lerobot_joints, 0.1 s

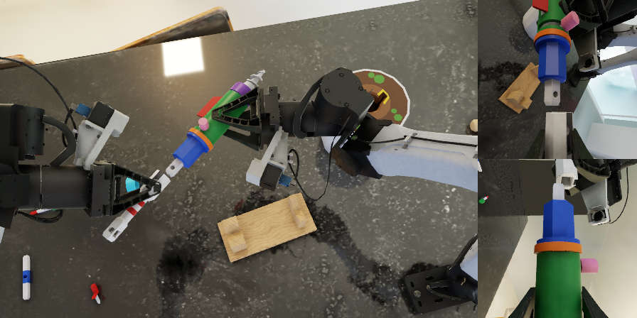R joints 35 97 52 51 -42 -86, 316 11 279, 22 97 7, -1 -7 100, 40. L joints -17 81 82 -70 55 4, 230 133 298, -4 -84 -53, -52 -44 73, 24. Camera 5 8 844, 39 -2 -92, -24 -97 -8
{"right_j1.pos": 34.7, "right_j2.pos": 96.9, "right_j3.pos": 51.6, "right_j4.pos": 50.8, "right_j5.pos": -42.3, "right_j6.pos": -86.2, "right_grip.pos": 43, "left_j1.pos": -17.3, "left_j2.pos": 81.0, "left_j3.pos": 82.2, "left_j4.pos": -70.1, "left_j5.pos": 55.0, "left_j6.pos": 4.4, "left_grip.pos": 26}

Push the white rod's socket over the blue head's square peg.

{"right_j1.pos": 34.7, "right_j2.pos": 96.9, "right_j3.pos": 51.6, "right_j4.pos": 50.8, "right_j5.pos": -42.3, "right_j6.pos": -86.2, "right_grip.pos": 0, "left_j1.pos": -17.6, "left_j2.pos": 82.2, "left_j3.pos": 82.5, "left_j4.pos": -70.5, "left_j5.pos": 53.8, "left_j6.pos": 4.6, "left_grip.pos": 0}
